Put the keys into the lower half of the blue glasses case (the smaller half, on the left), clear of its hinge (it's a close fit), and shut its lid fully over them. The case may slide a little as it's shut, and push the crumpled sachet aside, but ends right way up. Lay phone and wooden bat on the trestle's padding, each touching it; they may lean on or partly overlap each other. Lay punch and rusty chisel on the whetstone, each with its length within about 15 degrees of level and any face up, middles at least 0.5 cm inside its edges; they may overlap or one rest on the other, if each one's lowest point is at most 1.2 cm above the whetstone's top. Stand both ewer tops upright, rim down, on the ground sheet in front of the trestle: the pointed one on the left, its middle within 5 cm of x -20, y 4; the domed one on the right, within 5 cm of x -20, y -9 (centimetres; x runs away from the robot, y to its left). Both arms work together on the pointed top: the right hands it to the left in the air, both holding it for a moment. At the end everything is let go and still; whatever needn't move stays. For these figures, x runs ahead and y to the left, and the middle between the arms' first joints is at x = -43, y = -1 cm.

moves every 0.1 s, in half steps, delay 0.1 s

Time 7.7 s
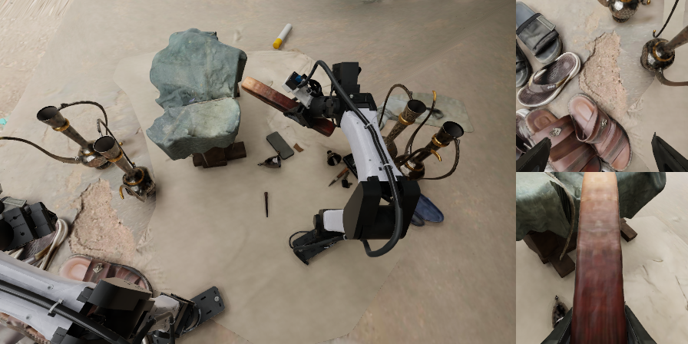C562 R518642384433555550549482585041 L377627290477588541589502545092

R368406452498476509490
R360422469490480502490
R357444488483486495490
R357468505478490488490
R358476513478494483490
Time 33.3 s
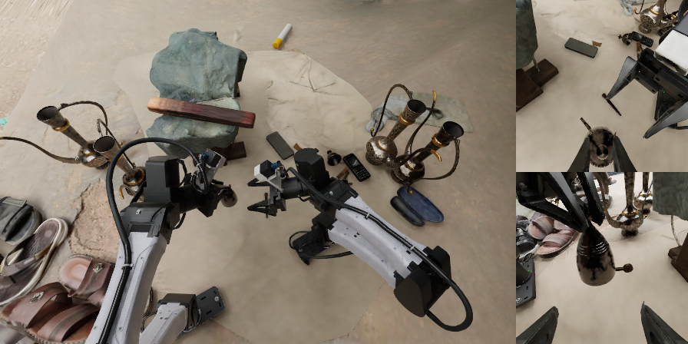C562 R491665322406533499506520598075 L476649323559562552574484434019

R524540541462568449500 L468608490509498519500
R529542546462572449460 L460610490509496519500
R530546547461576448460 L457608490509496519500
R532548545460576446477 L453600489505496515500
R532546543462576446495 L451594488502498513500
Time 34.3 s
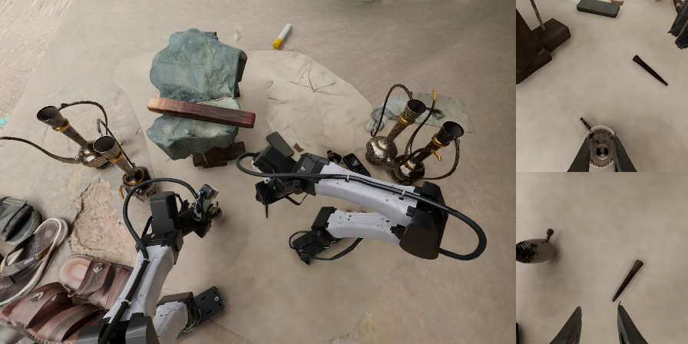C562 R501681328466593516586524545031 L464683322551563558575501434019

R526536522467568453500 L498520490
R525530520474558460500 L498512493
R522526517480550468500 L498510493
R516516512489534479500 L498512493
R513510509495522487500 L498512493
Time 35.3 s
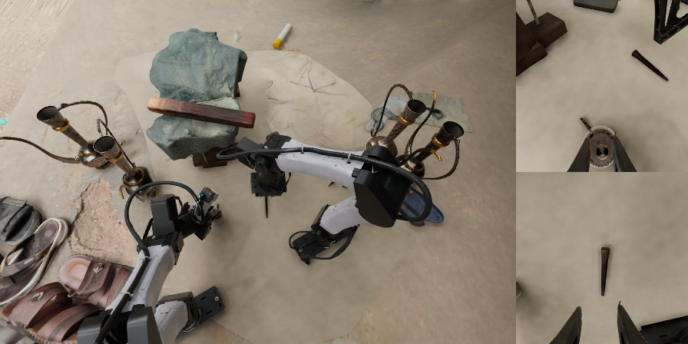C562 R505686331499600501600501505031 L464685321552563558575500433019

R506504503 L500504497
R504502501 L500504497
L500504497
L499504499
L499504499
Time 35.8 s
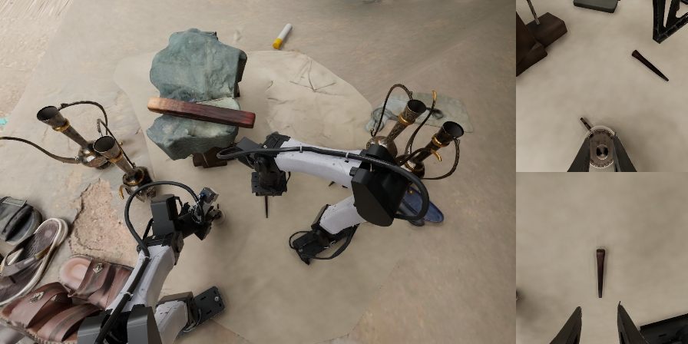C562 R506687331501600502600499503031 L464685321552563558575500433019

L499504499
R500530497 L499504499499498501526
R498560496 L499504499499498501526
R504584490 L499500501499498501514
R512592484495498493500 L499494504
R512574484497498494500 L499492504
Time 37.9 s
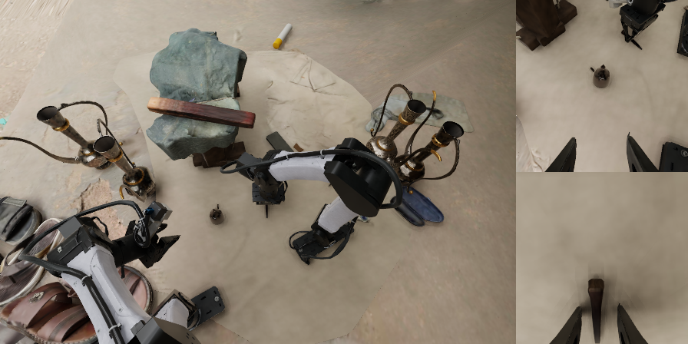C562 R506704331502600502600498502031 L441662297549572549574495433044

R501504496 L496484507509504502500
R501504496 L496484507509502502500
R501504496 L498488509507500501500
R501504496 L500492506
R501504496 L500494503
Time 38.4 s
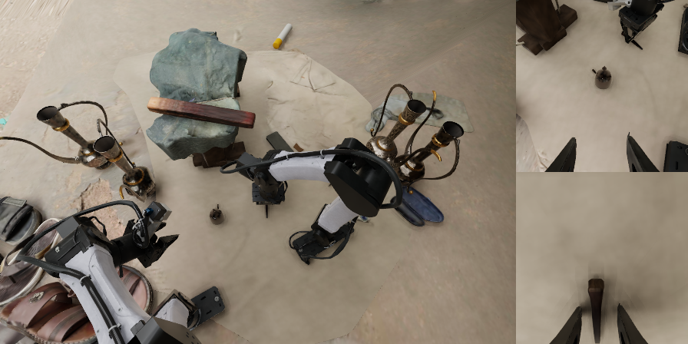C562 R506704331502600502600498502031 L441660298549571550573498431044

R501504496 L500494503
R501504496 L499496501
R501504496
R501504496
R501504496
R501504496499500501470
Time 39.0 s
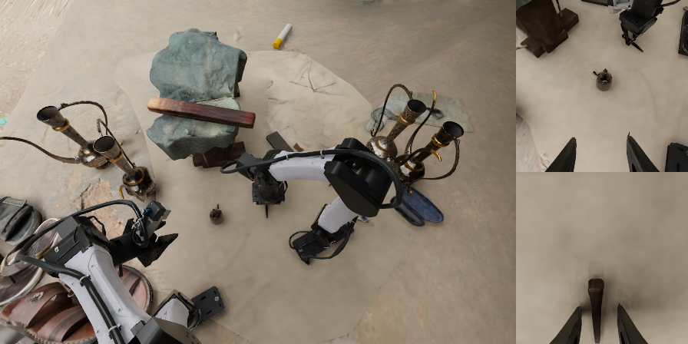C562 R506704331502600502600498502031 L440660298549571551573499431044

R501504496499500501469
R497504494497500503491
R497504494497500503491
R498504493497500503491
R498476493
R498446493
R514430521513490515491
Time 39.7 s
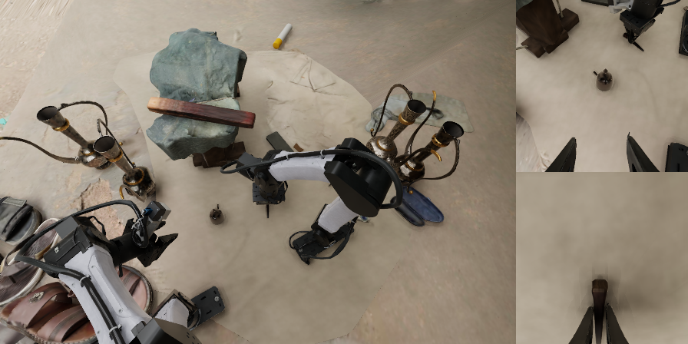C562 R508703330504600501600496502011 L440660298549571551573499431044

R515420557533478535491
R534438599545462536491
R555468621552448523491
R545488634537440498491
R533492636519436482491
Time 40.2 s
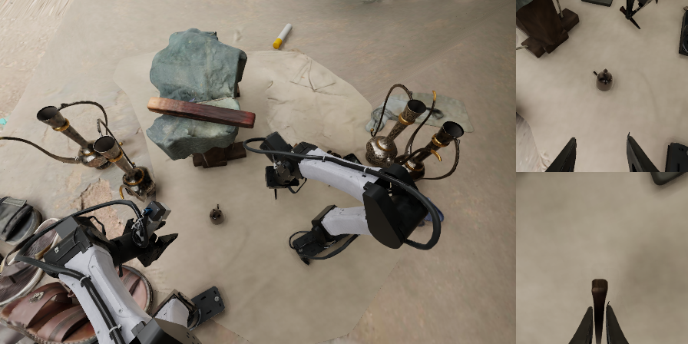C562 R514694348485596524599512512011 L440660298549571551573499431044

R506490647498436476491
R488478663489440479491
R484476651482448484491
R484480635477456487491
R488486608480466492491
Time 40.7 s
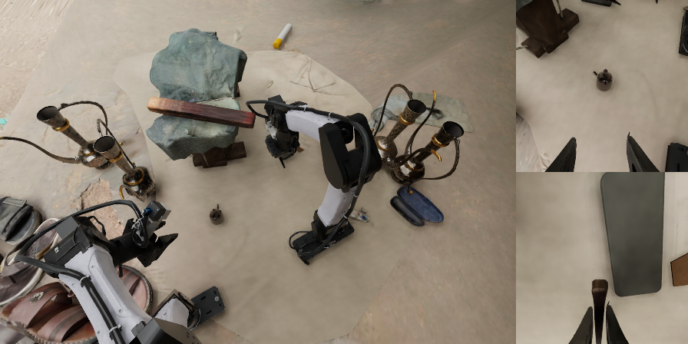C562 R518694377497599511591498541011 L440660298549571551573499431044

R490492588487474496491
R495502555492482500491
R496512540497488503491
R499518521497492503491
R501518514500494503491
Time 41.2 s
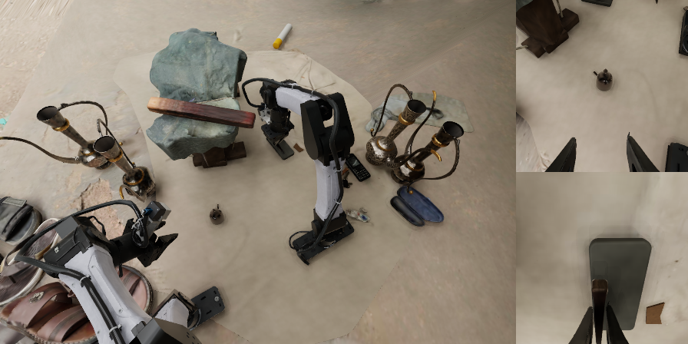C562 R516697389502600500585498552011 L440660298549571551573499431044

R501516514
R500518511
R504518501
R506514497
R504506498
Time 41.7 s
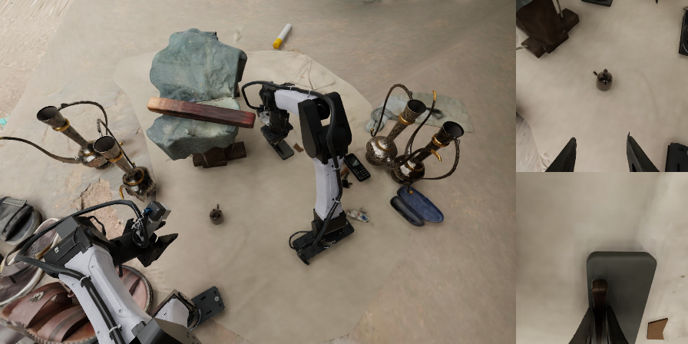C562 R516700391501600502584498554011 L440660298549571551573499431044

R504506498
R504506498
R504506498
R504506498
R504506498
R504506498
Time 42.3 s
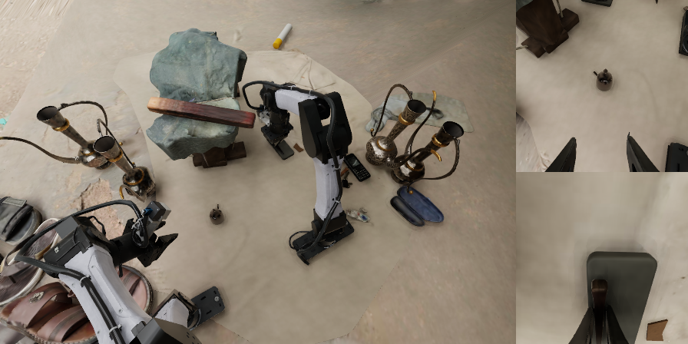C562 R516700391500600502584499555011 L440660298549571551573499431044

R503506497
R504504498
R503504497
R503504497
R503504497499502499514
R501504499499500499510
R503504500499500499507
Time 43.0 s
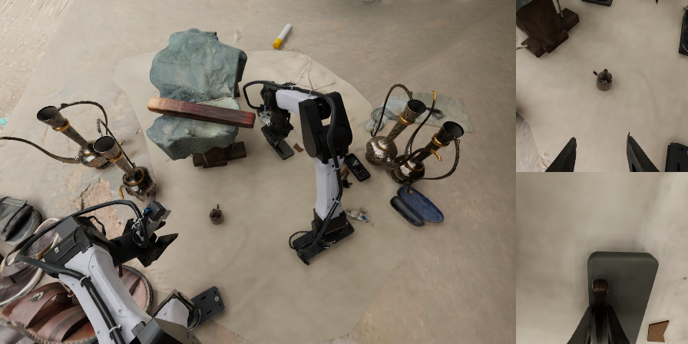C562 R515700391498600501584501554017 L440660298549571551573499431044

R509506502
R509506502
R509506502
R511476500
R514448499500502494500
R559436489491510492540
R587424491490518493540
R618426487490526493522
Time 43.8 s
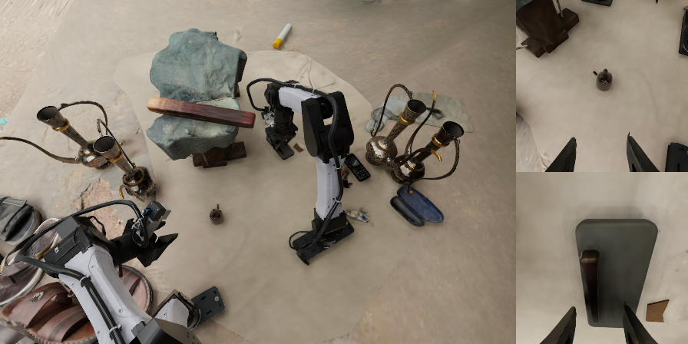C562 R523698385503599490586502550050 L440660298549571551573499431044

R630426486493526493500
R632424483493526493500
R635422480494524492500
R625426488497520492500
R616432489498518490500
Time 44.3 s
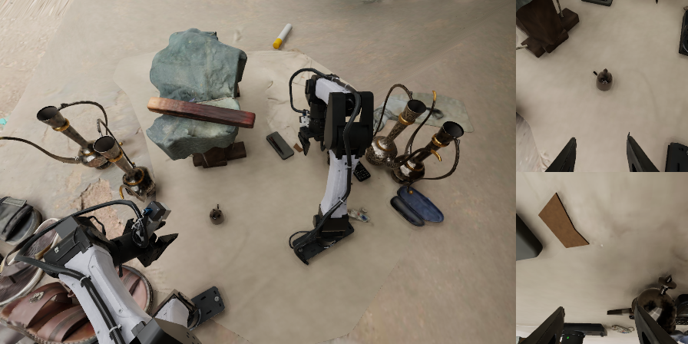C562 R553692376506594467596504528063 L440660298549571551573499431044

R586442498502512491500
R562452503504506493500
R530462509507500495500
R512470514507498498500
R499474516508496500500
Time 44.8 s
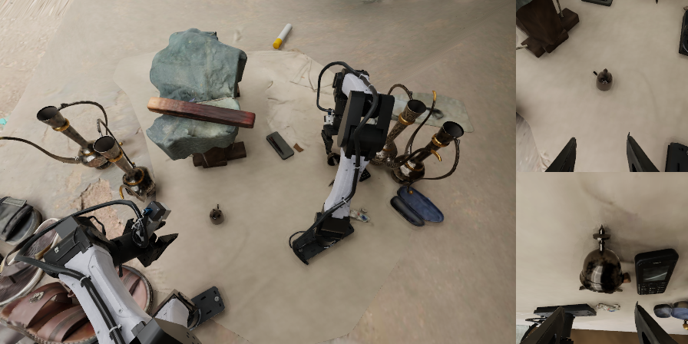C562 R568687372506592461598501518063 L440660298549571551573499431044

R496474516508496500500
R496474516508498500500
R496474516508498500500
R496478513508498500500
R496484507506498500500
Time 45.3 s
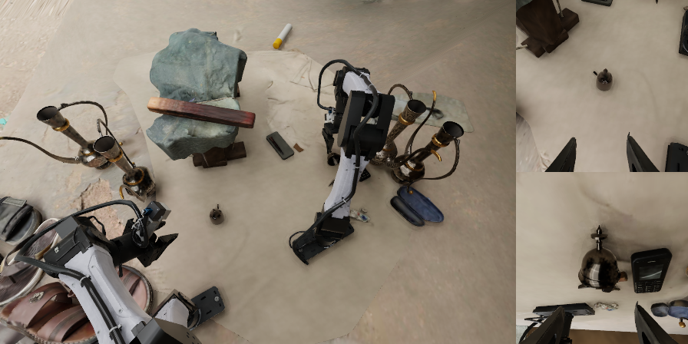C562 R569685373507592462598500519063 L440660298549571551573499431044

R496486504
R497488503
R497490503
R497490503
R499492501
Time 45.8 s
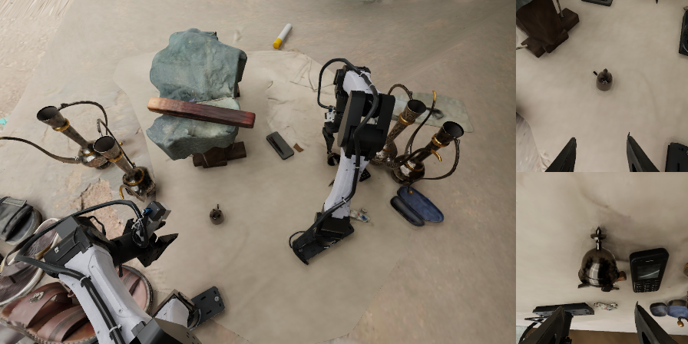C562 R569685374507593463598500519063 L440660298549571551573499431044

R499494501
R497496500
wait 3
R498522496
R498540490
R496564480499502501500
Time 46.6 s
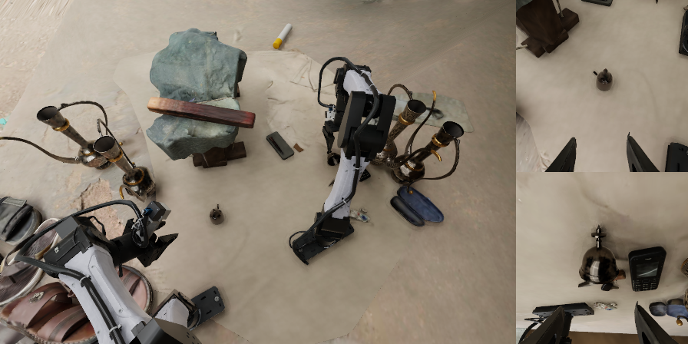C562 R569684374507593465598499519063 L440660298549571551573499431044

R496578472
R497570473494504503500
R499558475493504502500
R499548480494502500500
R499544480493502502500
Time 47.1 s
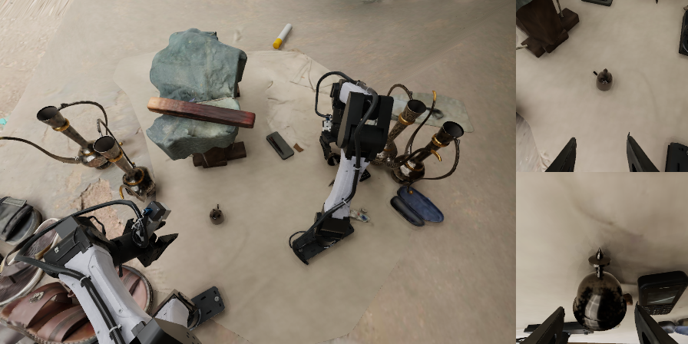C562 R569695372508594466598499519063 L440660298549571551573499431044

R499534480493502502500
R499528483493502502500
R499524483493502502500
R501522484493502502500
R501522484493502502500
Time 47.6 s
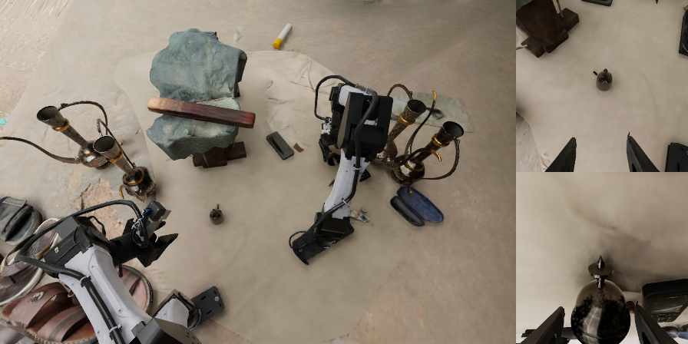C562 R568698371508594467598499519063 L440660298549571551573499431044

R499522486493502502500
R500518489493502502500
R500516492494502503500
R500514494
R500510494
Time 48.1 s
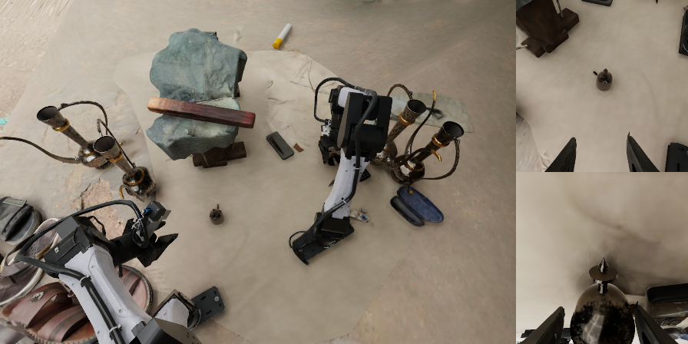C562 R568699370507593465598499519063 L440660298549571551573499431044

R500504497
hold
hold
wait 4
R501500501500500500460
R501500501500500500460
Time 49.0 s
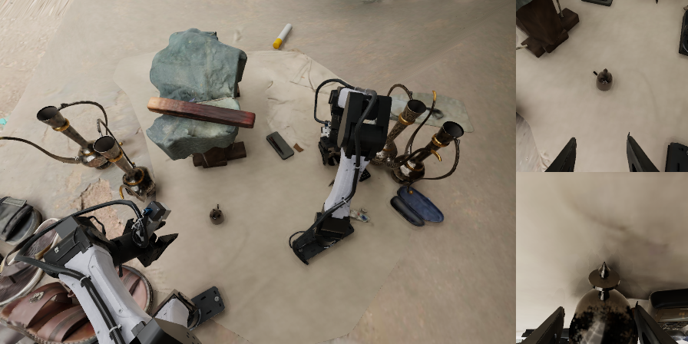C562 R568700369506593464598500519059 L440660298549571551573499431044

R501500501501500499460
R501500501501500499460
R500500500499500499460
R500472500
R501444501
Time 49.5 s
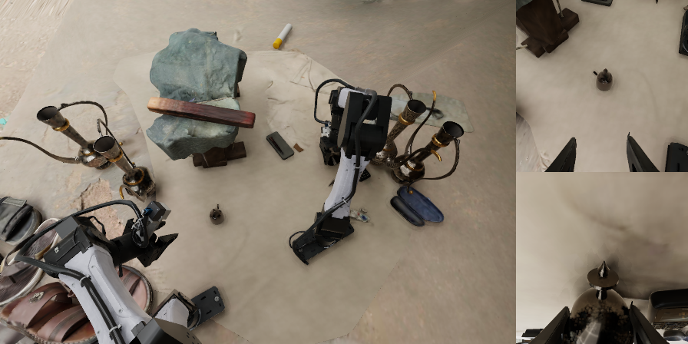C562 R568700369506593463598501518054 L440660298549571551573499431044

R479428497509488511490
R456422498521476525490
R424436482529458543490
R399458465532446557490
R381482458532438565490
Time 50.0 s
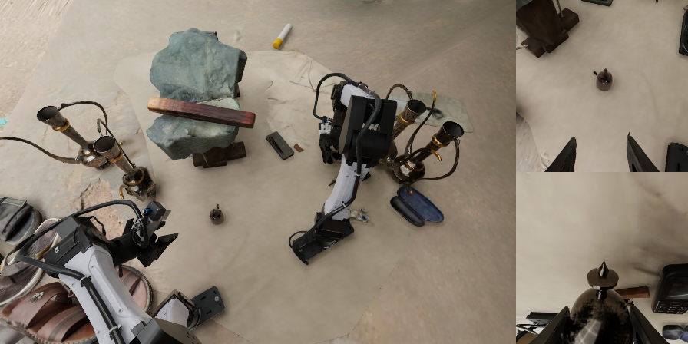C562 R563692366498595468595512529054 L440660298549571551573499431044

R375488459531436569490
R372486459533434571490
R372486459536434574490
R372484459537434575490
R371482457536434576490
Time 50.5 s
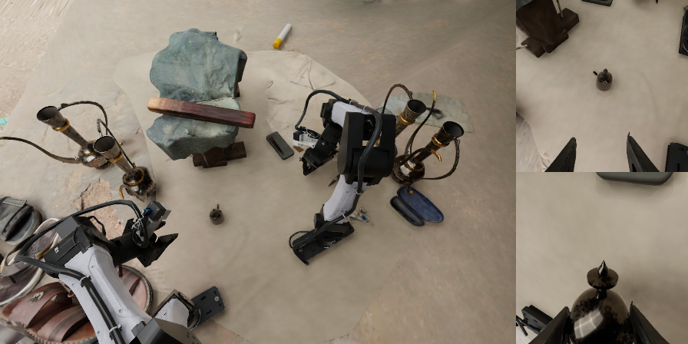C562 R542694356469592477566538565054 L440660298549571551573499431044

R371480457536434576490
R371480457537436578490
R372478456537436578490
R372476453536438579490
R373474452535438581490
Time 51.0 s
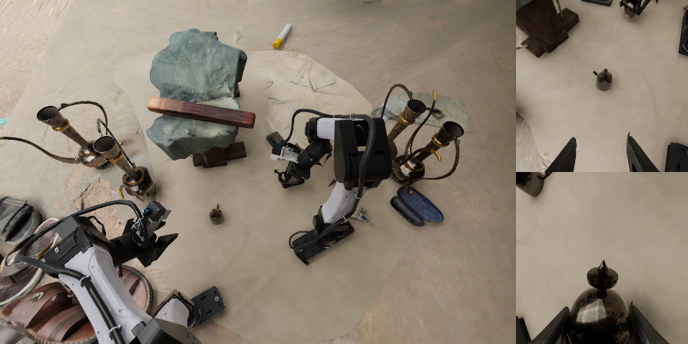C562 R519697348441576473514542590054 L440660298549571551573499431044

R375478447532440581490
R377482444527440580490
R383480441526440578490
R396486448521448571490
R410494456518456563490
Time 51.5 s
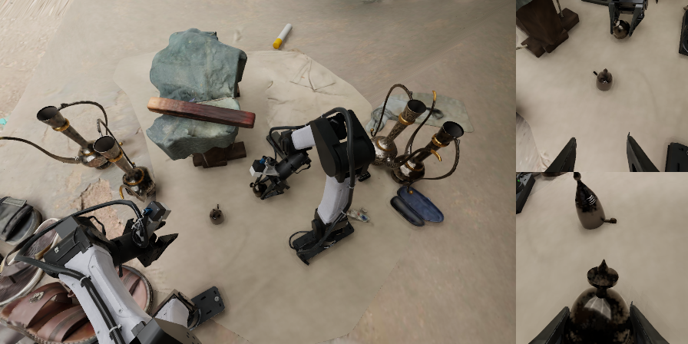C562 R496698339427553457461518590054 L440660298549571551573499431044

R442504471510474545490
R465510487505486529490
R480510498502496518490
R484512496499498513490
R488502495499498510490
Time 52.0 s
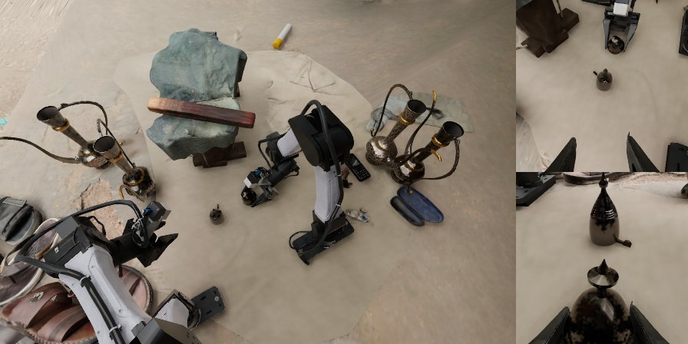C562 R487703335423540450446502584054 L440660298549571551573499431044

R494502489
R498502490
R498502490
R498502490
R498502490
R498502490
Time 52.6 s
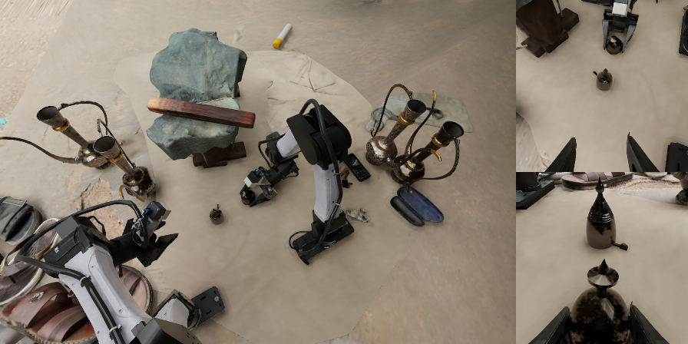C562 R486703335422537450446501584054 L440660298549571551573499431044

R498502493
R501502496
hold
hold
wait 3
R501502499500500497518
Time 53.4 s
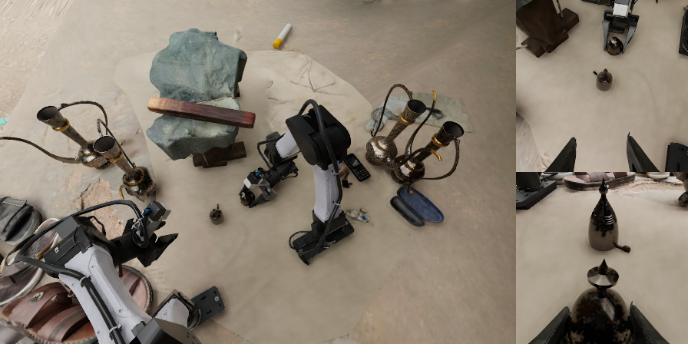C562 R486703335422537449445501584054 L440660298549571551573499431044

R500502500500500497518
R501502499500500497515
hold
hold
hold
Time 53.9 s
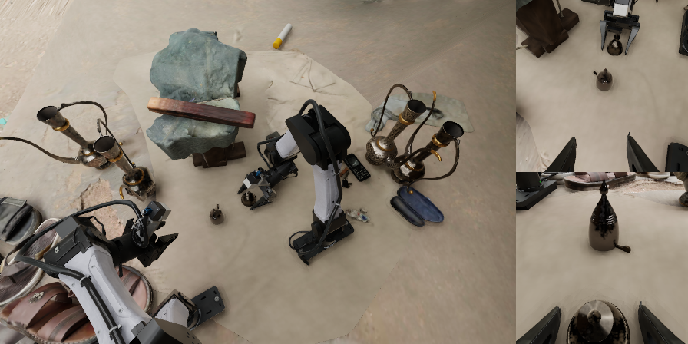C562 R486703334422537449445501584070 L440660298549571551573499431044

R501474499
R500446500
R512420508497514497500
R519402523496532499500
R539422528484556494500
R558448532471572487500
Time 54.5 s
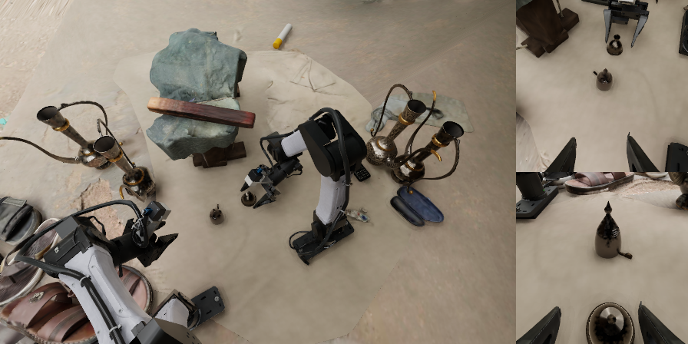C562 R489694333422541454451504587070 L440660298549571551573499431044

R565468530461582483500
R566474531460584482500
R568474533458586483500
R569478534458586483500
R571482532461586483460
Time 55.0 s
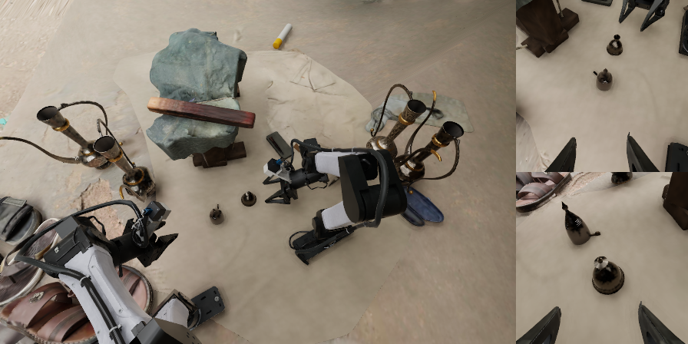C562 R505691338413549491503523597070 L440660298549571551573499431044

R572484528461586483460
R576486527461586483476
R578486528463588485494
R578488528465588484500
R579490526467588483500
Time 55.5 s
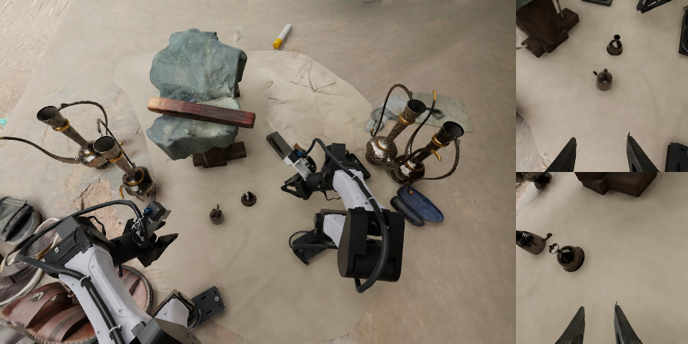C562 R520690342428564525558537573025 L440660298549571551573499431044

R582490526467588483500
R585486529467590483500
R588478535471590481500
R591472537474592478500
R593472534475594477500
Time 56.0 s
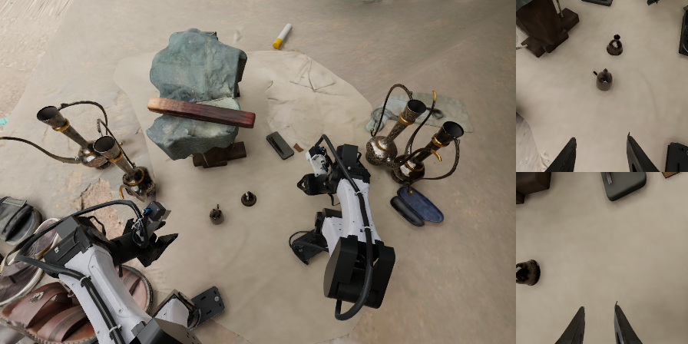C562 R536691344458582538590536523025 L440660298549571551573499431044

R595472533475594477500
R595472530476594476500
R593474529476594476500
R593474526478594474500
R595472527479594473500
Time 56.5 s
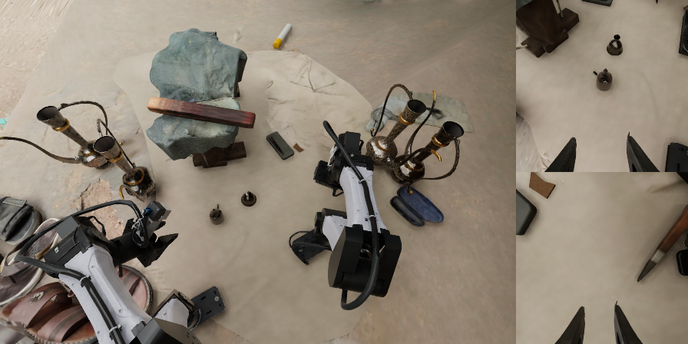C562 R552690348495595532592517465025 L440660298549571551573499431044

R580472525485582475500
R568470524492568479500
R543470521501546487500
R526472519507528493500
R513474518510516495500
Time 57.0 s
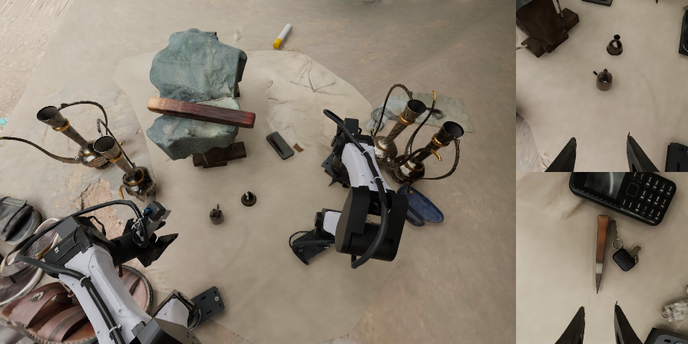C562 R564690349518597514571497430025 L440660298549571551573499431044

R508476515510510498500
R506476517508508500500
R504476517509506502500
R502480515507504501500
R500488508
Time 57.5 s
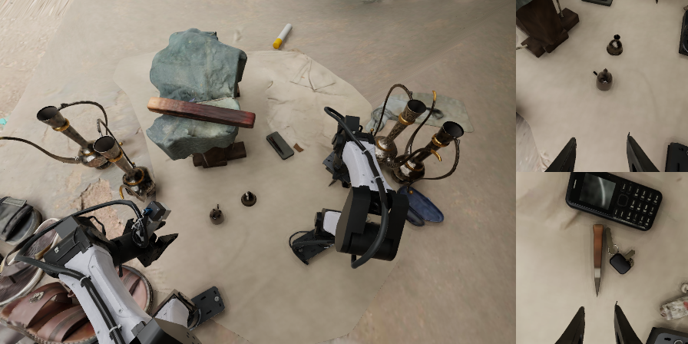C562 R565688351521596516568497427025 L440660298549571551573499431044

R500494503
hold
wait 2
R500520503
R500540506
R500568503
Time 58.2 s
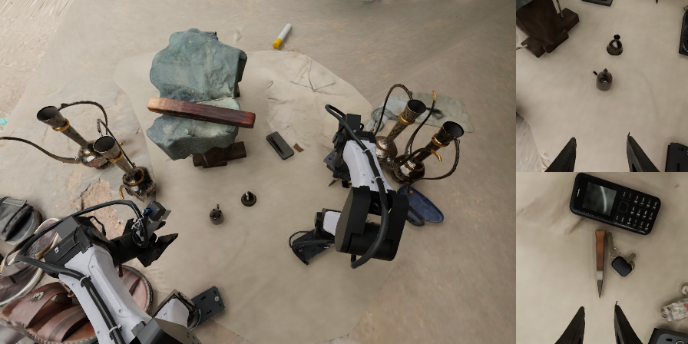C562 R566687353522596519567500426025 L440660298549571551573499431044

R498594487492498503500
R496590483489498503500
R496576480489496503500
R496558483492496503500
R498550482492496503500
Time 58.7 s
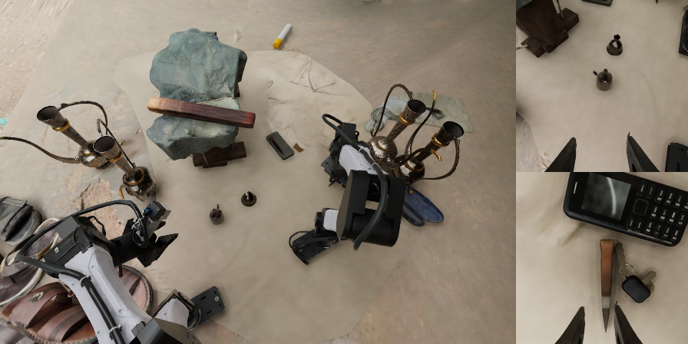C562 R567699355522595520566501425025 L440660298549571551573499431044

R495538482492496503500
R494530480492496503500
R492524482493496502500
R494522483493496502500
R494522480493496502500
